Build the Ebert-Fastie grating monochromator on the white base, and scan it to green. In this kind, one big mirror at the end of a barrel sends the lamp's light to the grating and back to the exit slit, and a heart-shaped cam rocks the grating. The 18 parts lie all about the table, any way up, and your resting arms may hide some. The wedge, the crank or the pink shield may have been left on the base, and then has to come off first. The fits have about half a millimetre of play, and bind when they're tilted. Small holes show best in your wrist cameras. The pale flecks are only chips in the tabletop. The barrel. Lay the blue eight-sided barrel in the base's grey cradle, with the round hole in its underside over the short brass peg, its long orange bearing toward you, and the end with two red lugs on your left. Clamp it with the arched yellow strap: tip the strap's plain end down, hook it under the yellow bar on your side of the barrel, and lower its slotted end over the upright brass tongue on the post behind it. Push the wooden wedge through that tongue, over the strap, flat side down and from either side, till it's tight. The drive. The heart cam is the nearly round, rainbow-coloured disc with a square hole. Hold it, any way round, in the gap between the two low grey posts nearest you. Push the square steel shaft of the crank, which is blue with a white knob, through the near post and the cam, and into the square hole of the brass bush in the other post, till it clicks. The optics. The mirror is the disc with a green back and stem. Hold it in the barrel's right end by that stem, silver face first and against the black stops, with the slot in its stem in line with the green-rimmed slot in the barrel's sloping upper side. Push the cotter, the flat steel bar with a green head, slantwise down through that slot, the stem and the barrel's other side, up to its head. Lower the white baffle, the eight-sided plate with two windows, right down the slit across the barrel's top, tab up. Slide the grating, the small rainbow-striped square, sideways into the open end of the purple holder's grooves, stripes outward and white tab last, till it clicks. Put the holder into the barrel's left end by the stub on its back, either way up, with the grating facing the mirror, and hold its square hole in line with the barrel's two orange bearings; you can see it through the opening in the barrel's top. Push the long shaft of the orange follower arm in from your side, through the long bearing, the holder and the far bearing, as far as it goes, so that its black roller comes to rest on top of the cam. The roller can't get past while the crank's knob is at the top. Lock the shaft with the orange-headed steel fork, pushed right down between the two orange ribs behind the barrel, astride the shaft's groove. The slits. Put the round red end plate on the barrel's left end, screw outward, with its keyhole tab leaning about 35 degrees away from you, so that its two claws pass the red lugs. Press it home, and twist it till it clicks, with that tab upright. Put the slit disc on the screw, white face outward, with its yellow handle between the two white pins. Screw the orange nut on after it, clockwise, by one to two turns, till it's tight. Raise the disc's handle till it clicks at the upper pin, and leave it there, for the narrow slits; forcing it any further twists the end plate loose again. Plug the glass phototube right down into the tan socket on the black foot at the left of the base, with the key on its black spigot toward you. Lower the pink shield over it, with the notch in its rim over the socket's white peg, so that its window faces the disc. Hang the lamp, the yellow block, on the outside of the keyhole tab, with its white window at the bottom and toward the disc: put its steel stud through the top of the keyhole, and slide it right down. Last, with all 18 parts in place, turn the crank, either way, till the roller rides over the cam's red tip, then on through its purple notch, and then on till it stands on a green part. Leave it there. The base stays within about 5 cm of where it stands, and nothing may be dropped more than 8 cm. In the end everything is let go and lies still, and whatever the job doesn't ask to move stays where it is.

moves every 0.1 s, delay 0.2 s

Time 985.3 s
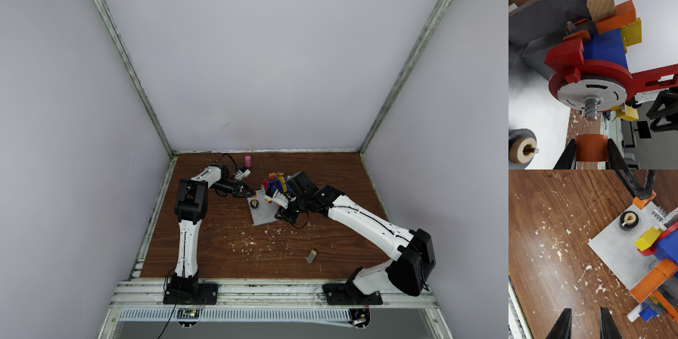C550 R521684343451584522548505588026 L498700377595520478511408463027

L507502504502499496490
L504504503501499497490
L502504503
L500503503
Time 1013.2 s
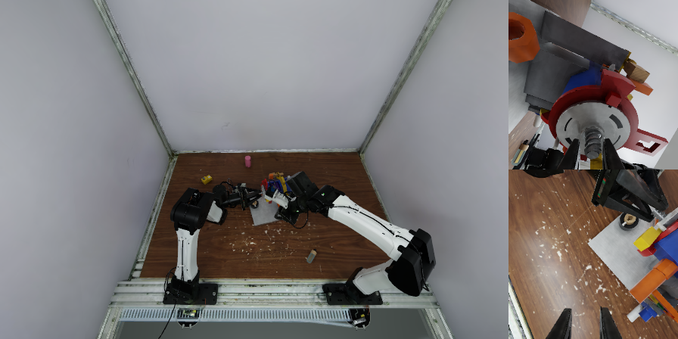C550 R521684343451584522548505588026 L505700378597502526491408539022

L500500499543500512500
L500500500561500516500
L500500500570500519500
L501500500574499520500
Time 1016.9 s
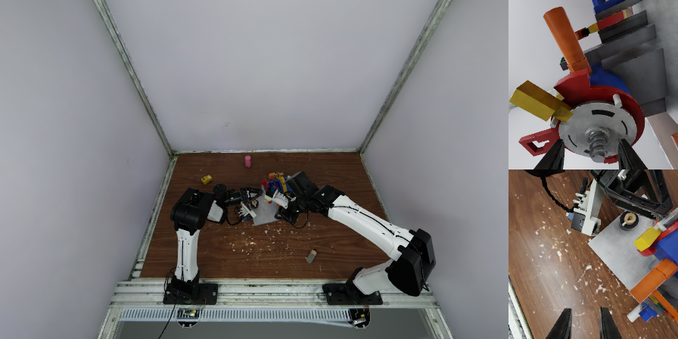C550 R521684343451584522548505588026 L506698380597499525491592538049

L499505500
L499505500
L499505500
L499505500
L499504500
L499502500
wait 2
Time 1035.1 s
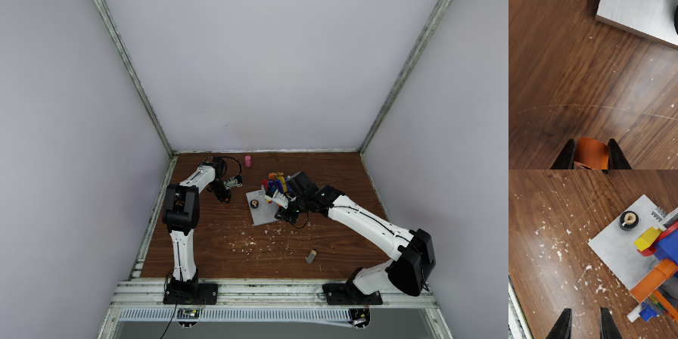C550 R521684343451584522548505588026 L462720382518598502552492415030

L487497495500493511490
L487497495500493511490
L487497494500493512490
L488496496500494510490
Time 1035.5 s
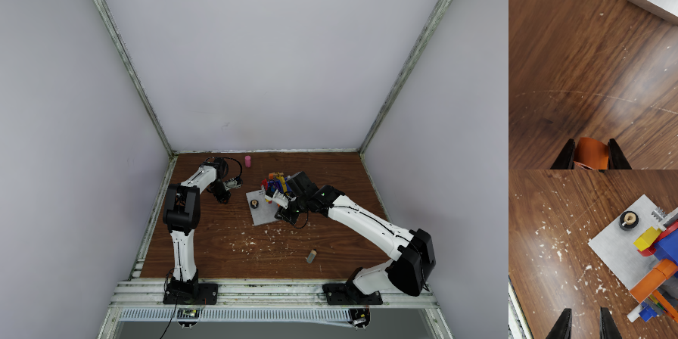C550 R521684343451584522548505588026 L460720381509600500557495418030

L491496497501496508490
L494496499502497506490
L495496500502498504490
L497496500502499503490
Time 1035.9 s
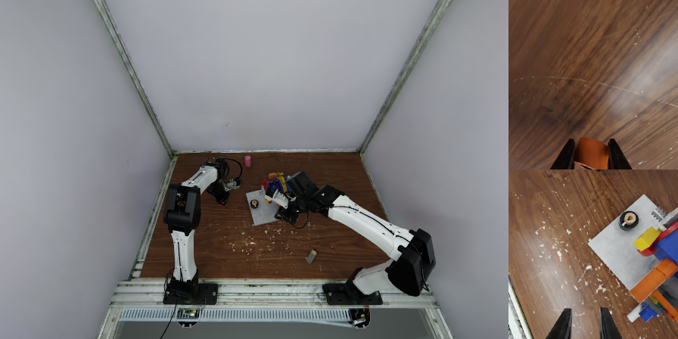C550 R521684343451584522548505588026 L457721379503600499561497421030

L497495500502499503490
L497496500502499503490
L497495500502499503490
L497495500502499503490
L497496500502499503490
L497496500502499503490
L497495501502499503490
L497496501502499503490
L497495501502499503490
L498495501502499503490
L498496501502499503490
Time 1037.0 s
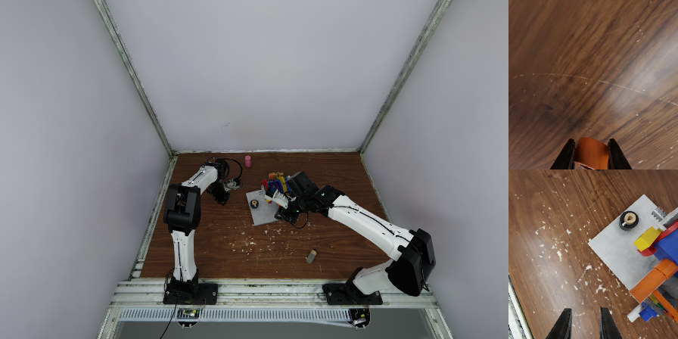C550 R521684343451584522548505588026 L457721379502600498561498421030

L498495501503499503490
L498495502503499502490
L498495502503499502490
L498496502503499502490
L498498502503499502490
L498501501503499502490
L498503501503499502490
L498506501503499502490
L498507501503499502490
L499507501503499502490
L499508501503499502490
L499509501503499502490
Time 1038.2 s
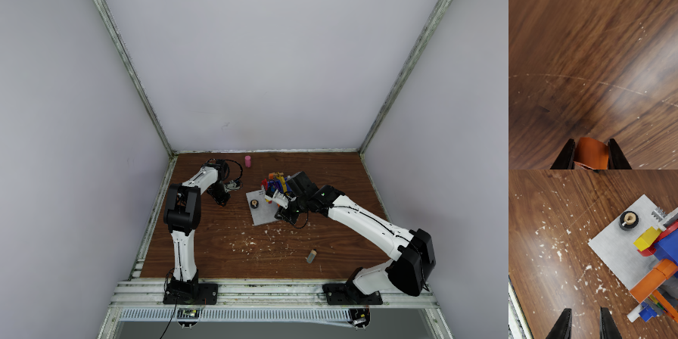C550 R521684343451584522548505588026 L457722378501600498561498421030

L499507502502499502490
L499504502502499502490
L499503502502499502490
L499503502502499503490
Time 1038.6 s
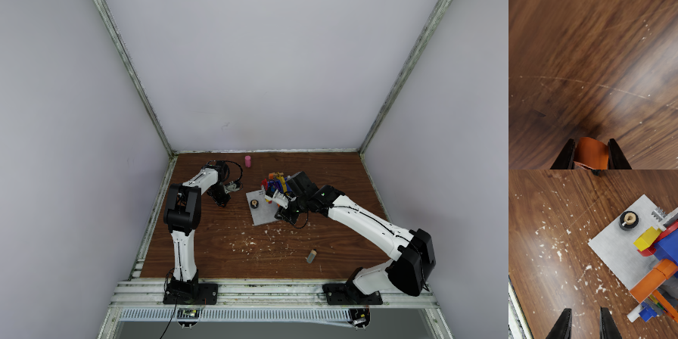C550 R521684343451584522548505588026 L457724378501600499561498421030

L499503502502499502490
L499503502502499502490
L499503502502499502490
L498503502502499503490
L498503502502499503490
L498503501
L498503500
L498503500
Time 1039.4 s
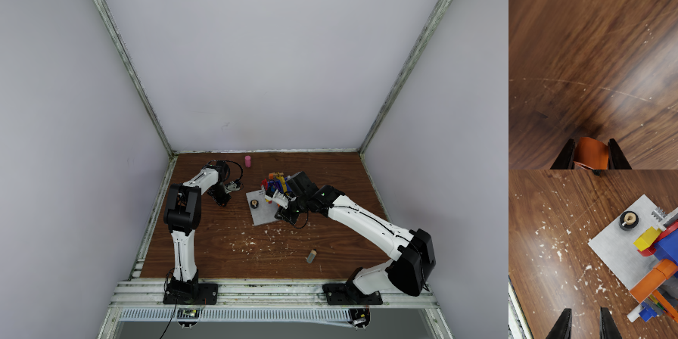C550 R521684343451584522548505588026 L457724379501600500562499421030

L499502499
L499501500
L499501500501500500522
L499501500500500500522
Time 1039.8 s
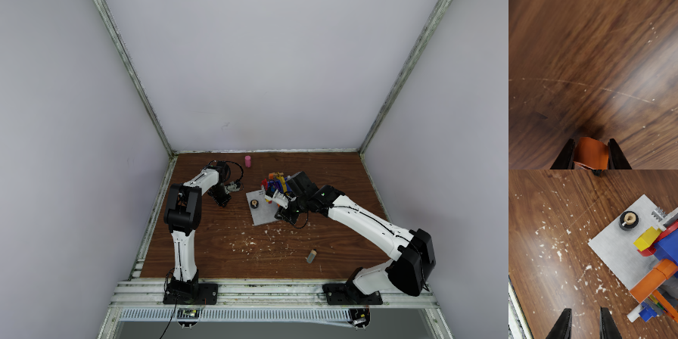C550 R521684343451584522548505588026 L457724379500600500562500421030

L499500500500500500517
hold
hold
hold
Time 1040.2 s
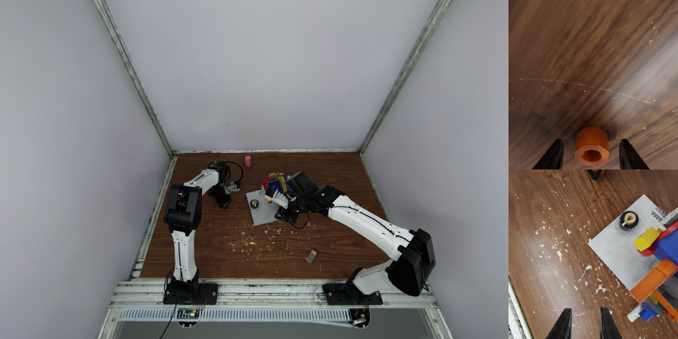C550 R521684343451584522548505588026 L457725379499600500562501421051

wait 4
L498500499
L497500498501501500500
L498501498
L499502498
hold
hold
L499498500
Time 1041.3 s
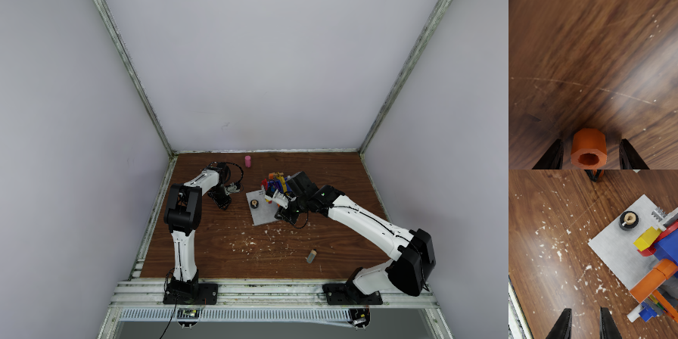C550 R521684343451584522548505588026 L457726378499600500562500421051

L499498500
L499498500
L500497501
L500497501
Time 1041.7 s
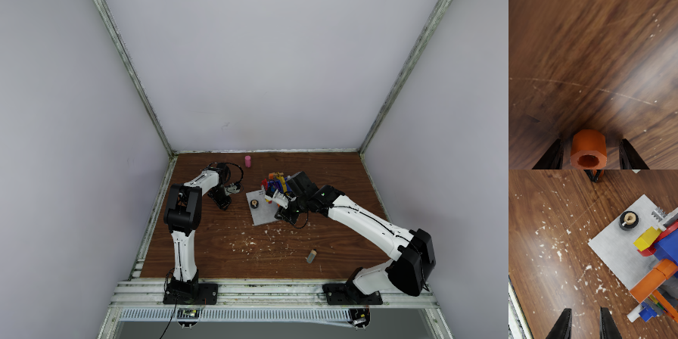C550 R521684343451584522548505588026 L457726378499600500562500421051

L500497501
L499497501
L499497501
L499497501
L500497500
L500497500
L500498500
hold
L499499500500501501463
L499499500500501501463
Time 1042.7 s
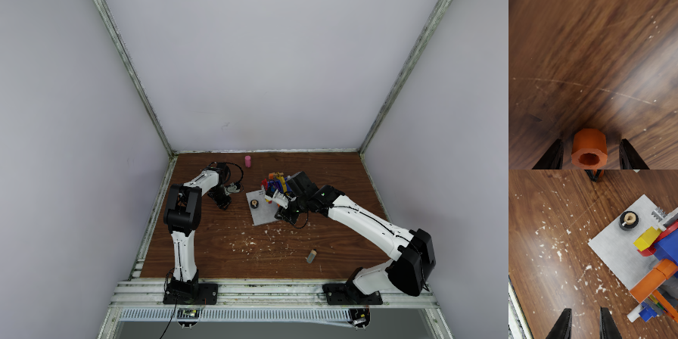C550 R521684343451584522548505588026 L457726378499600501561501421051

L499499500500501500480
L499499500500500500489
L500499500500500500489
L500499500500500500489
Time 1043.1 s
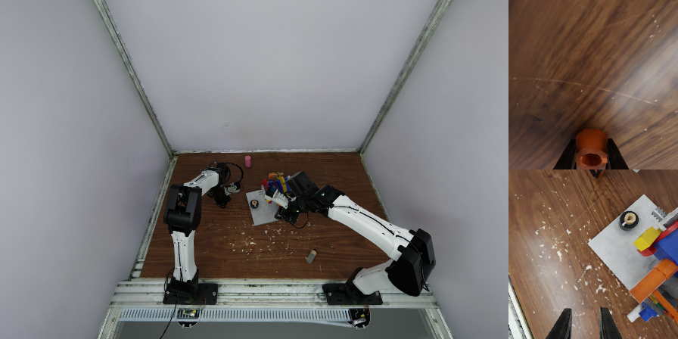C550 R521684343451584522548505588026 L457726378499600501561501421026

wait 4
L500490500
L500481500
L500473500
L501467502
L504467503501493497490
L508470502501486493490
L511479502501480490490
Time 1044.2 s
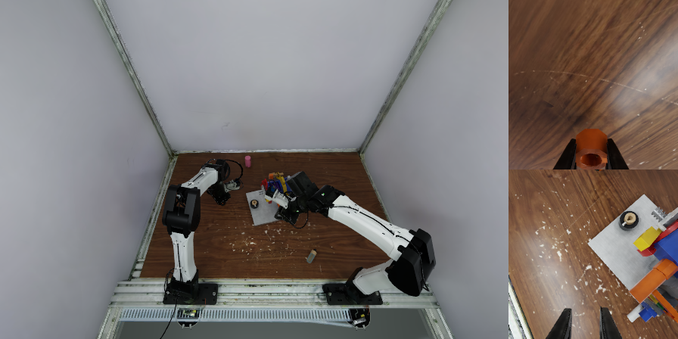C550 R521684343451584522548505588026 L457719379499600502561502421026

L513485502501477487490
L514489505501475485490
L515492507501474484490
L516495508501473484490
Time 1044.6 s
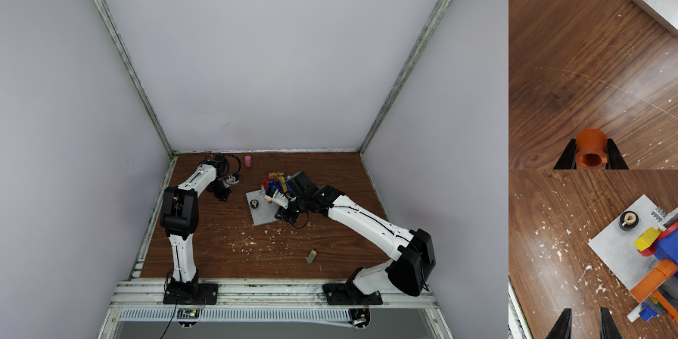C550 R521684343451584522548505588026 L460713379506600504573498431026

L517497509501473483490
L517497510500474482490
L517495512500474482490
L517494513500474481490
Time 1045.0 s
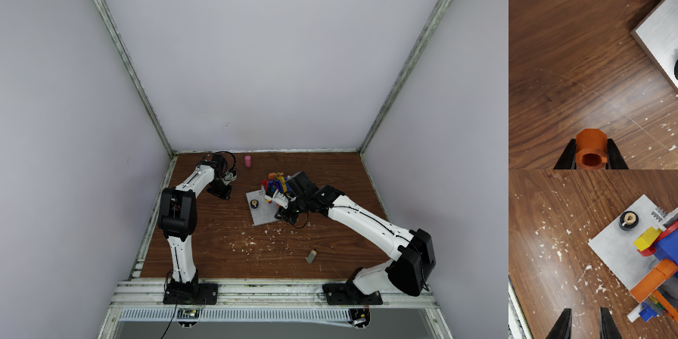C550 R521684343451584522548505588026 L464713380518598507586488451026

L517494513500475481490
L517494513500475480490
L517493515500475480490
L517492515499476479490
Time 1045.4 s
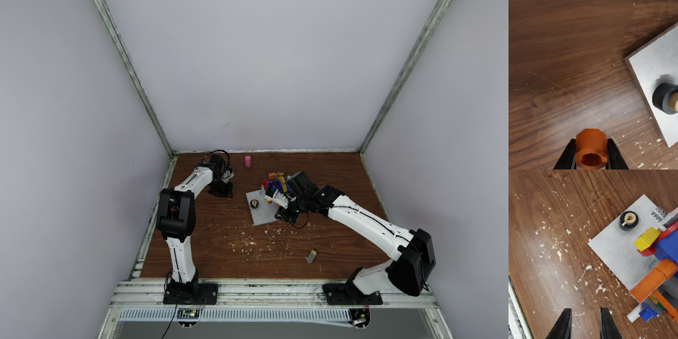C550 R521684343451584522548505588026 L468712382530595511593474473026

L517491516499477479490
L517490516498478478490
L517490516498478478490
L517489515497479477490
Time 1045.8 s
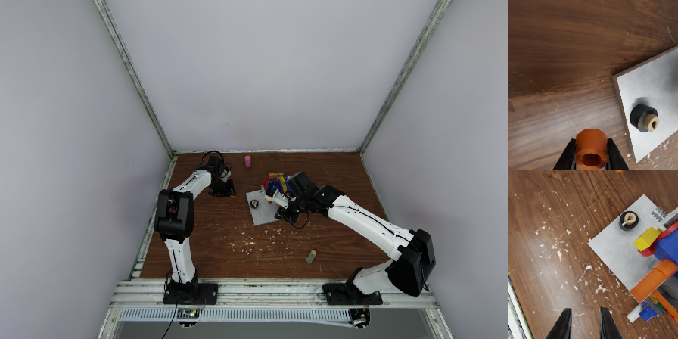C550 R521684343451584522548505588026 L472712384542589517591458495026

L516487515497479476490
L516486515496480476490
L516485515496481475490
L516484514496483475490
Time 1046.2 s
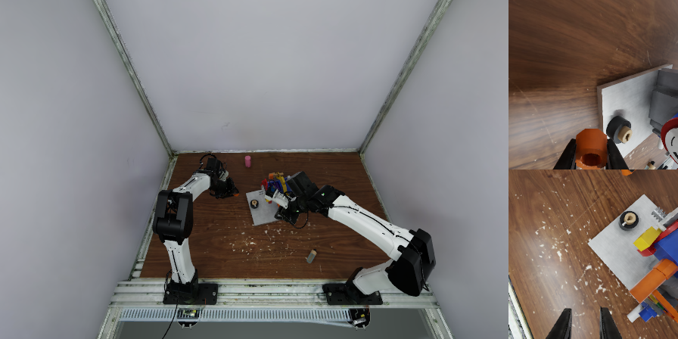C550 R521684343451584522548505588026 L476712386554581522580443516026

L516483513496484474490
L515481513496485473490
L515480512495486473490
L515479511495488472490
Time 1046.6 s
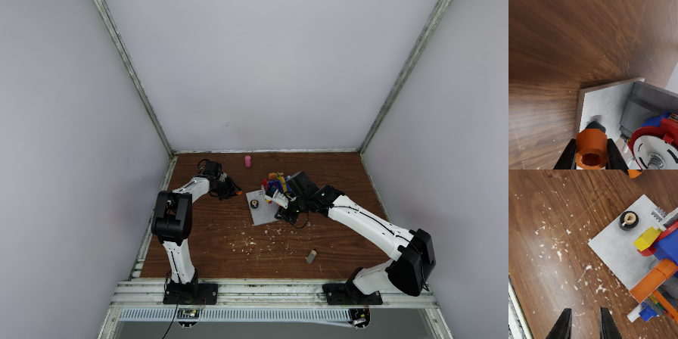C550 R521684343451584522548505588026 L480710388565571527563430534026

L515478509495490472490
L514477506495492471490
L514476504495493471490
L514475501496495470490
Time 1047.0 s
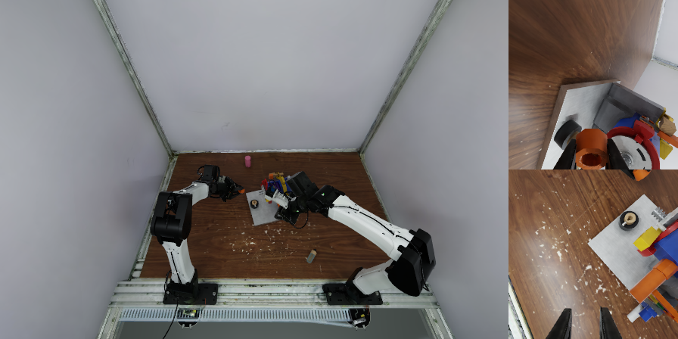C550 R521684343451584522548505588026 L484709389576557531540422548026

L514474498496498470490
L514473492499502470490
L513474486501504469490
L513478478508508472490
